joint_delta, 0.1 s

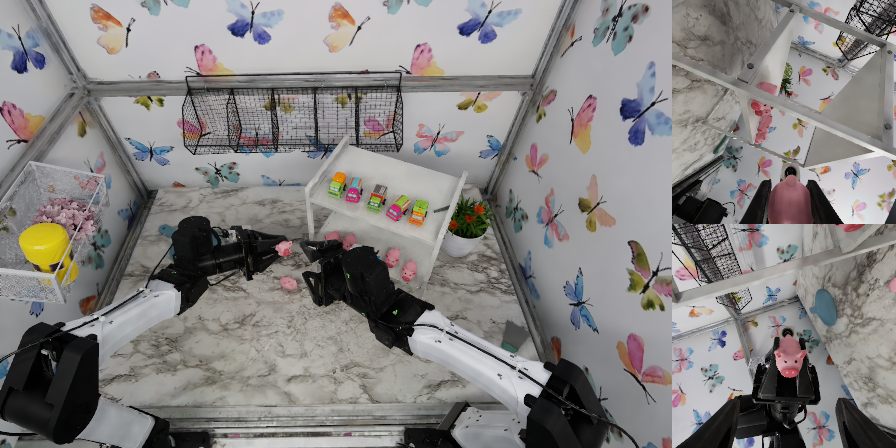R joints 46 72 51 4 1 104, 294 -7 271, 68 67 -29, -37 -2 -93, 69. L joints -20 86 51 20 45 -101, 355 55 242, 40 -89 -19, 41 -1 91, 23. Camera -122 -61 893, 63 -1 -77, -1 -100 0

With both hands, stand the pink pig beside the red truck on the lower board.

R497507508507488498501 L499492501509504502497
